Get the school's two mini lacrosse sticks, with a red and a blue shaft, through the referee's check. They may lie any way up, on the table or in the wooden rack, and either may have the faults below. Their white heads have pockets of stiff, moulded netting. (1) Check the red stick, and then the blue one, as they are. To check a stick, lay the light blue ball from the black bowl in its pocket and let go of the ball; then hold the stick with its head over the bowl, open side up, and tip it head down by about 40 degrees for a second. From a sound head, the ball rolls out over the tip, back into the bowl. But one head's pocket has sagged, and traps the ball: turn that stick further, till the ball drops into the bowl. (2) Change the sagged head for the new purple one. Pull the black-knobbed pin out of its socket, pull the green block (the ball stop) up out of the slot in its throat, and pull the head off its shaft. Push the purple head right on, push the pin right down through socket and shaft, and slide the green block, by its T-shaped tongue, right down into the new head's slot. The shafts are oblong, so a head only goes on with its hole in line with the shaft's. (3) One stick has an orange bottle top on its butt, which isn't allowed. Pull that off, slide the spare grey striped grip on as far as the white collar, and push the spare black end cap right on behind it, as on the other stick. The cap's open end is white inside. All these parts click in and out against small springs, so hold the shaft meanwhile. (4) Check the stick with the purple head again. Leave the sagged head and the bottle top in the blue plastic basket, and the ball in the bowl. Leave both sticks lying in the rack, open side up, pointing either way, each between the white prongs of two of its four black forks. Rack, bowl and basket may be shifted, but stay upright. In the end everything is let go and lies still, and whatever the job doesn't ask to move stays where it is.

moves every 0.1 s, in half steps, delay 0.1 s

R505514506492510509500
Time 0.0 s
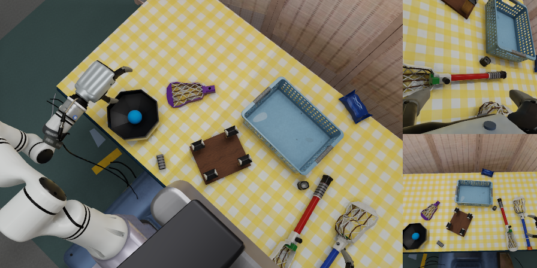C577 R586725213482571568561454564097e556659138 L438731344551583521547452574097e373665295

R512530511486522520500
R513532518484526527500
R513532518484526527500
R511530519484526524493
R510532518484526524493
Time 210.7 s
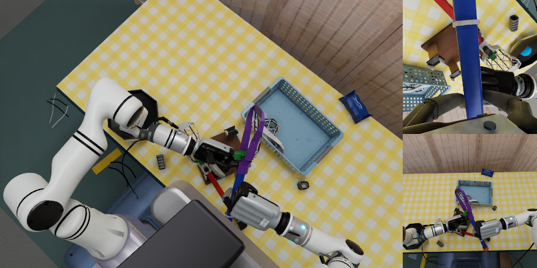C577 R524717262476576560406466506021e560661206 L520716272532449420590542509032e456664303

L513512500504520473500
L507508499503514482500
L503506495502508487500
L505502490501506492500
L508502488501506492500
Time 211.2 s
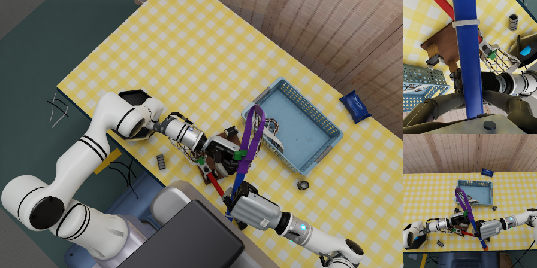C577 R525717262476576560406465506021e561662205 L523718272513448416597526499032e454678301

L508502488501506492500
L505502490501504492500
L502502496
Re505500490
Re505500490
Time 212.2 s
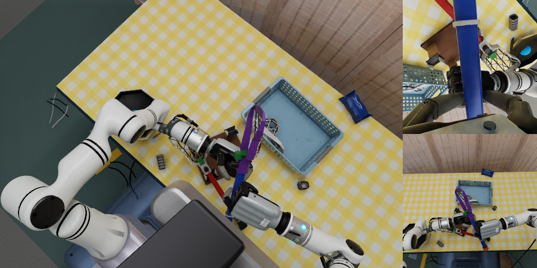C577 R525717262476576560406466506021e561662203 L524718270507448415598520495032e454684299

hold
hold
L504486492500502500500
L506474482499504498500
L509470482
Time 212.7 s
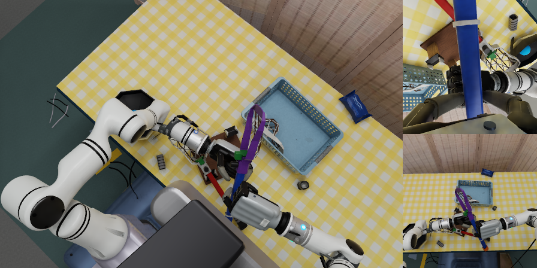C577 R525717262476576560406466506021e561662203 L524717268506447415598521495032e455683299

L507474486499502496500
L505484496500502497465
L503494500500500500465
L501498502500500500484
L501498502500500500484
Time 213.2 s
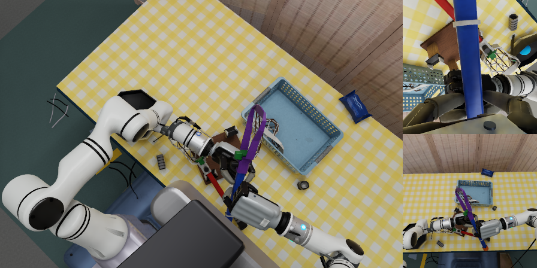C577 R525717262476576560406465506021e561662203 L525713266504446416598519493021e457679299

L501498502502500499484
hold
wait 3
R500500500500500500521
R500500500500500500521
R500500500500500500516
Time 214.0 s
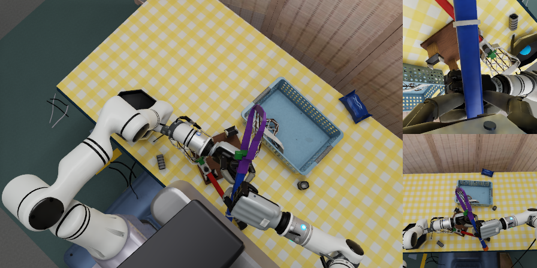C577 R525717262476576561406466506026e561662203 L525713266504447415598519493021e457679299

R500500500500500500505
hold
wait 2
R502478487500500500505 L504482515495498504490
R505454475500500500505 L509462529494494508490
R510436460496502495508 L511448541494492508490
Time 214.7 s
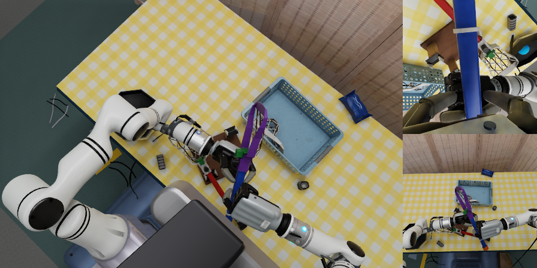C577 R525714260476576561406465506033e562658202 L526711268506445417598521493021e457676300

R513430447494502490508 L512442545492492509490
R504452436489496491510 L509446542493492511490
R494476434486490493508 L509456535495494510490
R490492445487490498506e501470473 L505470525495496507490
R499502459500492506506e512514474 L504476520497496505490
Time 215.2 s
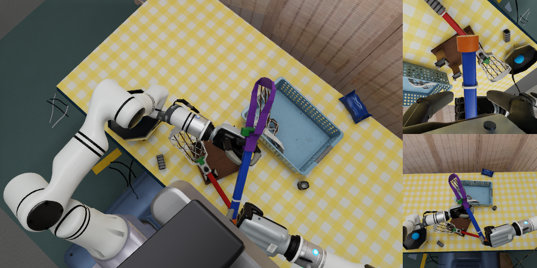C577 R525703246478582553404471505041e562642196 L528698278515441421596528498021e457663303

R506512466511492509506 L504478517497496505490
R505516469509492511505 L504480517
R502510480506496508500 L503488510500498503490
R496510495504498505500 L501498504
R493512504e505520488
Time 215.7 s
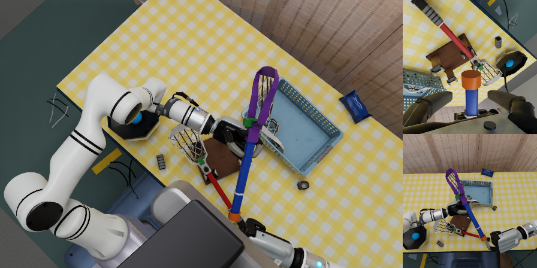C577 R526705239470577556406465498043e565648192 L529693282519440422595530500021e456657304

R492514506e507518486
R495514507503500500500
R495512507
R494512508
R495510507503500500500
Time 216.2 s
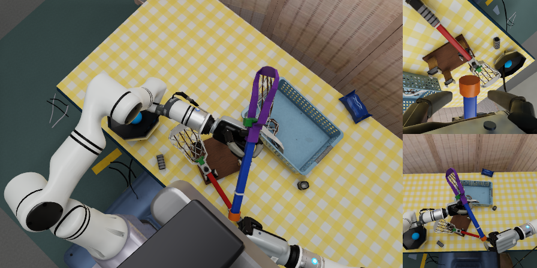C577 R524708240469577556407464497043e566652191 L529693282519440422595531500021e456657304

R498506504e504512492
Re502508490
hold
hold
hold
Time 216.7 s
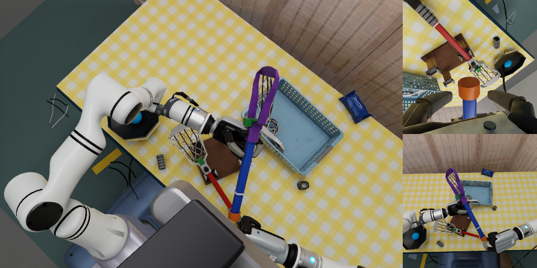C577 R524709241468576557407464497044e566654191 L529693282519440422595531500021e456657304

R498508507500498500500
R495514512
R493514514498496501500
R493512511
R494504508
R496504508500498500500
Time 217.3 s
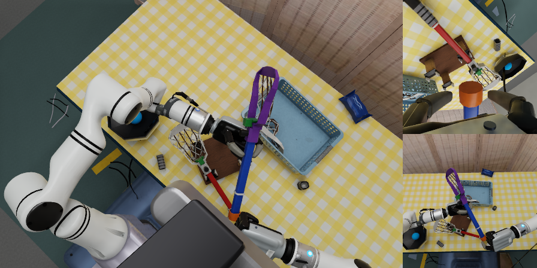C577 R523713243467577555407464495044e565657193 L529693282519440422595531500021e456657304

R496508511
R493510511500496500500e500518497
R495506507e502514493
R498502504500500500460
R500500500500500500460
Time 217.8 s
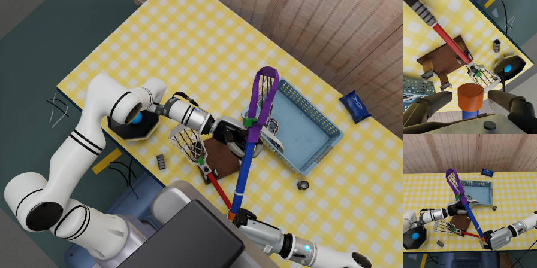C577 R522714245467577554407464494037e565660193 L529693282519440422595531500021e456657304

R500500500500500500474
R500500500500500500474
R500500500501500502474
hold
hold
